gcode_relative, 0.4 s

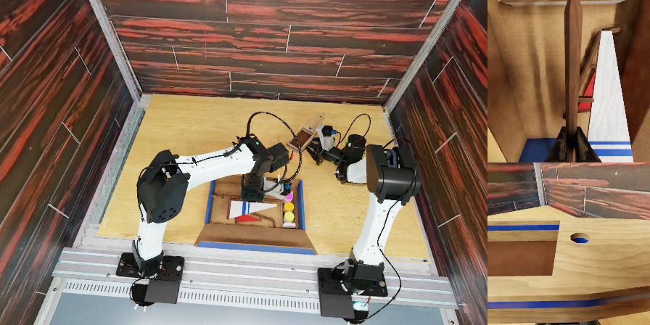R 467 -183 95, 57 80 -16, 81 -58 -1, 20. L 220 10 99, -1 2 -100, -100 0 1, 8. Camera -159 16 883, 55 3 -84, 7 -100 1

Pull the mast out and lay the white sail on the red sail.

T1 G91 G1 X0.0 Y0.0 Z0.0 A0.0 B0.0 C0.0 S6.2
T2 G91 G1 X-1.2 Y-1.4 Z-45.3 A0.1 B0.0 C0.2 S0.0
